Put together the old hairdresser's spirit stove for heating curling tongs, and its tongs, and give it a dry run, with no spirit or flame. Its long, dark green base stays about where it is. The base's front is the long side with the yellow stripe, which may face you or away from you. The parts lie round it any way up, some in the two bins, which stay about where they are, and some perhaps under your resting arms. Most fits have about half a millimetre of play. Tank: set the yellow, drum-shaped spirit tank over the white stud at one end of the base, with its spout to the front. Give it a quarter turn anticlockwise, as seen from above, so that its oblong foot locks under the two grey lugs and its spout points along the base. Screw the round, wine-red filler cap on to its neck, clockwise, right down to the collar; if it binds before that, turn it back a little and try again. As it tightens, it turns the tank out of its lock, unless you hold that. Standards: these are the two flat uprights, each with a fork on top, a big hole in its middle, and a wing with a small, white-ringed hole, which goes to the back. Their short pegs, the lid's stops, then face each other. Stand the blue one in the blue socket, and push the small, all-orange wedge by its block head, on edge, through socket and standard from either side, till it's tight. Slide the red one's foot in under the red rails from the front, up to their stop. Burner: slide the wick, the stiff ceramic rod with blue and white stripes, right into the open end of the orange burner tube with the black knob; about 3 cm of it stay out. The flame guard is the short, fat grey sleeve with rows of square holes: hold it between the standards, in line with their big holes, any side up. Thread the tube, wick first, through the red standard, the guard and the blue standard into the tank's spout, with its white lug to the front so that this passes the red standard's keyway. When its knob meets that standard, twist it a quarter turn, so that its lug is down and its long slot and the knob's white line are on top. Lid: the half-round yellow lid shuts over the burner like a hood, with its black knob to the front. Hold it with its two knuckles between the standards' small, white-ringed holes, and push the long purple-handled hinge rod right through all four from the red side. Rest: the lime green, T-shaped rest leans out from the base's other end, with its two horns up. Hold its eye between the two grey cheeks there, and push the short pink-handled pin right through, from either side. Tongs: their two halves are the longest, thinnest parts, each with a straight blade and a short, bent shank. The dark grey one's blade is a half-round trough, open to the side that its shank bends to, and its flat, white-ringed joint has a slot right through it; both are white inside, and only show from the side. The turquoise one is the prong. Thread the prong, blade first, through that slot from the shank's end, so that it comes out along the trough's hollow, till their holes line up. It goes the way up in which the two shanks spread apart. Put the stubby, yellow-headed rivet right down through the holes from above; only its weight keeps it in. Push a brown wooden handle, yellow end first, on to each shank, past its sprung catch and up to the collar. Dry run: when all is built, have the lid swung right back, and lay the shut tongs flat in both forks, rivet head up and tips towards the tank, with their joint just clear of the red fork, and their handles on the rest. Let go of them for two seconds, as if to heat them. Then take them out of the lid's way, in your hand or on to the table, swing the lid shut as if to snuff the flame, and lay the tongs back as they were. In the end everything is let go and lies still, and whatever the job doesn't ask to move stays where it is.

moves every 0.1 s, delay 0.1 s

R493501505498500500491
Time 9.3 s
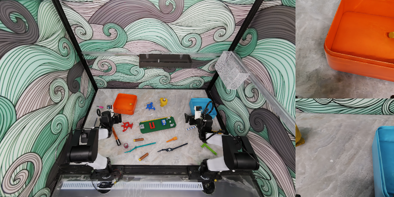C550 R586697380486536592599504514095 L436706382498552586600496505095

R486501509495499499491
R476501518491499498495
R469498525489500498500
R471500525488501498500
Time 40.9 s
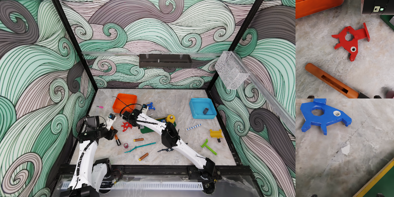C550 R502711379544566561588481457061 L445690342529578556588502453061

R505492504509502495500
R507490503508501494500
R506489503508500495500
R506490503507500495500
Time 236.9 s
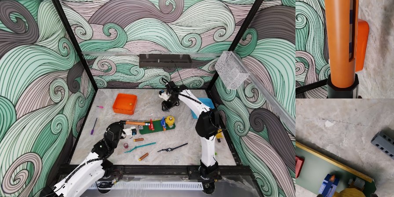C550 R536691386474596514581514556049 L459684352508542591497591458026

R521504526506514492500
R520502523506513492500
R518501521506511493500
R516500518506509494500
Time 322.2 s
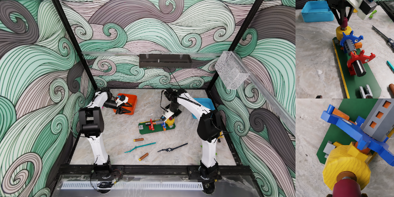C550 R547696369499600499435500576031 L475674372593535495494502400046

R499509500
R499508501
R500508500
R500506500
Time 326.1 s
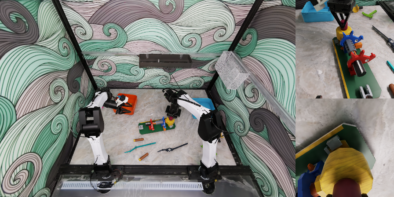C550 R547699370499600500593501462031 L475674372593535495494502400046

R500500500500500500500
R500500500500500500500
hold
hold
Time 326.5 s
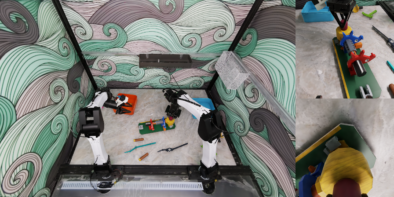C550 R547699370499600500590501457031 L475674372593535495494502400046

hold
R500500500500495500500
R500500500500491500500
R500500500500492500500
R500500500500494500500
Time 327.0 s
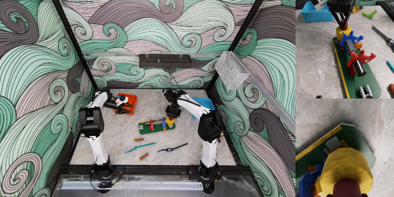C550 R547699370499600500592501460031 L475674372593535495494502400046

R500500500500496500500
hold
hold
R500500500500498500516
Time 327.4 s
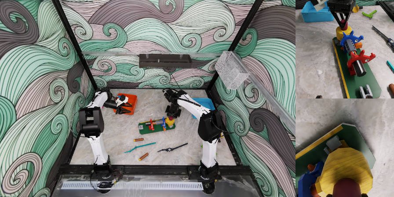C550 R547699370499600500593501462031 L475674372593535495494502400046

R500500500500498500516
R500500500500500500510
hold
hold
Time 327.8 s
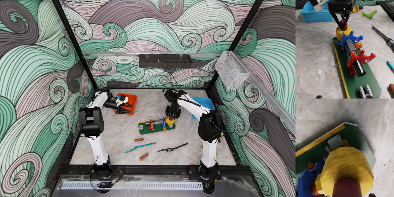C550 R547699370498600500594502466046 L475674372593535495494502400046

hold
hold
hold
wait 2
R500496500
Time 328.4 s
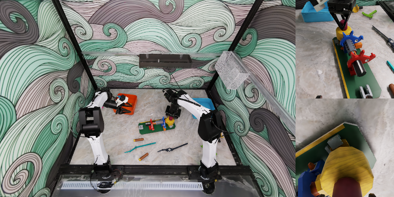C550 R547699370498600500594502465046 L475674372593535495494502400046

R500492499
R503480500501502499500
R505467502502503500500
R516461503505507499500
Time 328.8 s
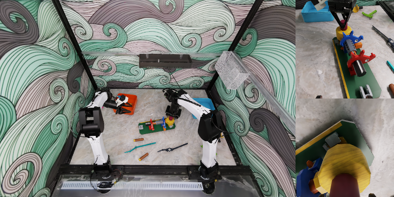C550 R547697369499600499593501463046 L475674372593535495494502400046

R529462502506511498500
R543472499508516496500
R549477499510518496500
R543486498510516495500
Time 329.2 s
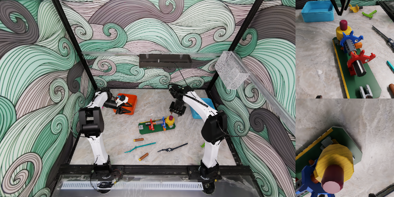C550 R555687370499600504588503453046 L475674372593535495494502400046

R540492501511516495500
R540496503513517495500
R536497503512515496500
R539495502514516496495
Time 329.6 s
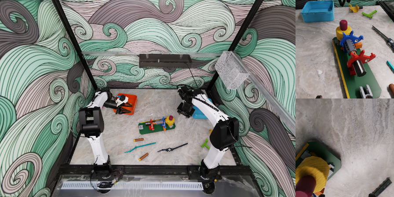C550 R568686366504600509579502438046 L475674372593535495494502400046

R540495502515517495495
R535497502513515495491
R537498500514516495491
R539500499515517494491
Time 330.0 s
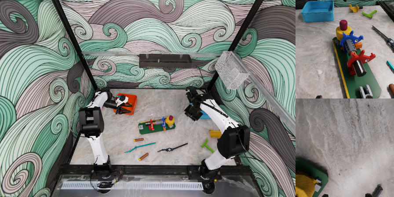C550 R579686363509598516568505426037 L475674372593535495494502400046

R535501498513516495492
R536500497514517494495
R537502497515518494500
R533504496513516494500
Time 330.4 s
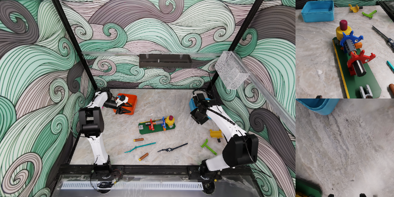C550 R590689358515596521555510417028 L475674372593535495494502400046

R535504494514517494500
R535504494515517493500
R532505494513516493500
R533505493514517493500
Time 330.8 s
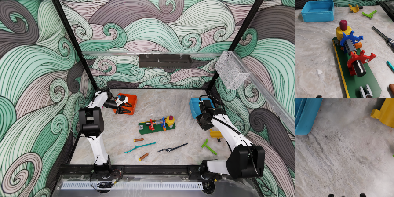C550 R599693351523594526540515410028 L475674372593535495494502400046

R534507492515518492500
R531507492513516493500
R531508490513517492500
R531508491514517492500
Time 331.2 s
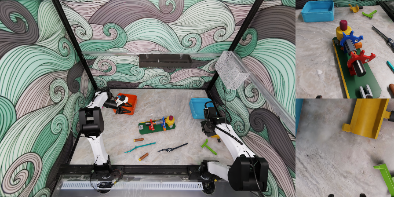C550 R608697344530591528526521406028 L475674372593535495494502400046

R529510490513516492500
R526508491513515492500
R523505496512513492500
R521504497511512493500
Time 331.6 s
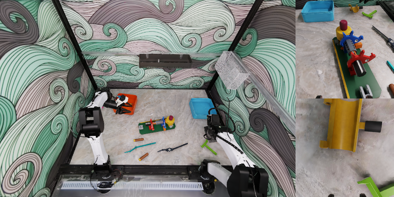C550 R614703338538588530512527405028 L475674372593535495494502400046

R519502499510510493500
R517500501509509493500
R515498502508507494500
R514497503507506494500
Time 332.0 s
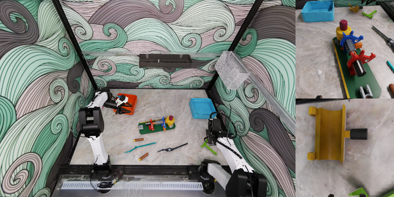C550 R617706334543585531505532405028 L475674372593535495494502400046

R513498502506506494500
R512499501506505494500
R513500500506505494500
R513498501506505494500
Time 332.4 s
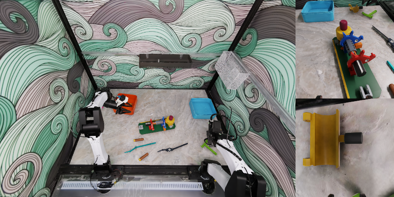C550 R619708333545584531501534406028 L475674372593535495494502400046

R511496504505504494500
R509494506504503495500
R509494506504503495500
R508494505503502495500
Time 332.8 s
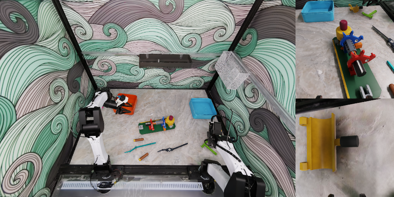C550 R619708332546583532499536407028 L475674372593535495494502400046

R508494505503502495500
R507495504503502496500
R505497503502501497500
R503499501
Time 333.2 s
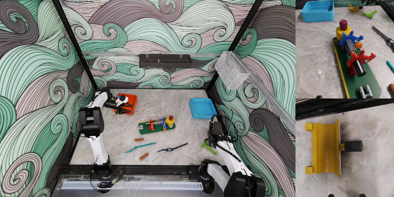C550 R621707333549581533499539408028 L475674372593535495494502400046

hold
hold
hold
hold
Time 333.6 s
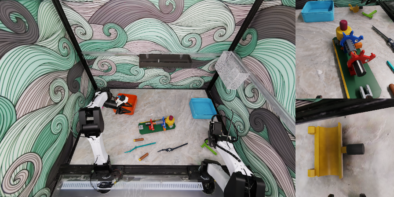C550 R622707334550580534499540408028 L475674372593535496494502400046

R500498502
R501495505499498499500
R503499510495498499500
R506503515491497499500
R508507523490496501500
R509511527490496502500
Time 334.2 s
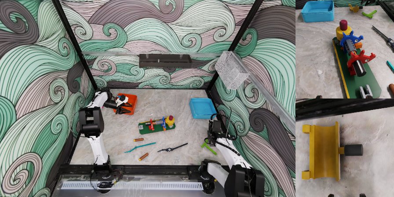C550 R623710335550582527500531405028 L475674372593535496494502400046

R506505523495496502500
R504507516498496502500
R503509509500497502500
R502513505500497502500
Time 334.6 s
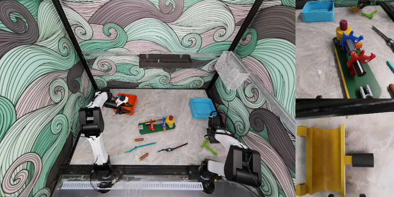C550 R626714339549585520500523403028 L475674372593535496494502400046

R499512503499497503500
R498512503499497503500
R499510506500497503500
R500511506500497503500
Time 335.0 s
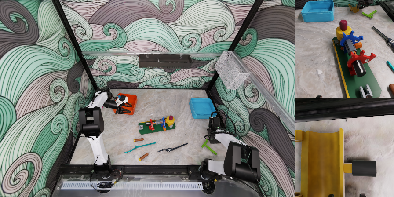C550 R627717339550585519501522402028 L475674372593535496494502400046

R499510504500497503500
R498508504500497503500
R498503504501499502500
R500499503502500500500
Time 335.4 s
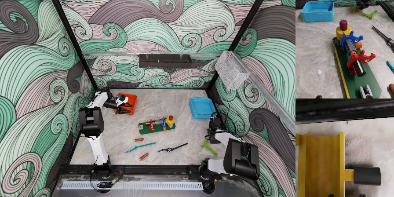C550 R629719340550584520501522402028 L475674372593535496494502400046

R499499502
hold
hold
hold
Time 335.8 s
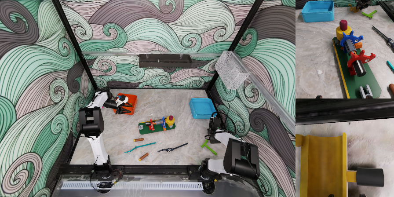C550 R629718340550584520501523403028 L475674372593535496494502400046

R499500500501500501473
R499500500501500501473
R499500500501500501490
R499500500
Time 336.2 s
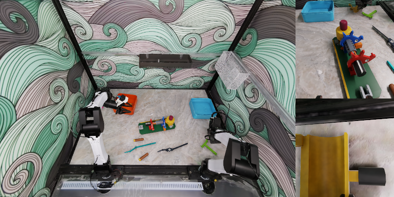C550 R629718340550584521501523403005 L475674372593535496494502400046

R499499500
R499500501
R498500501
hold
hold
